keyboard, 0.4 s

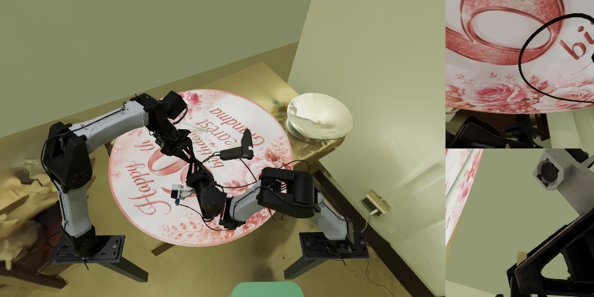R -92 736 444, -32 -4 95, -40 -90 -17, 24. L -112 735 461, 48 85 -22, 53 -8 85, 23. Camera 1120, 0 83 56, 100 0 0

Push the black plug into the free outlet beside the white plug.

R> k1 x24 L> x23
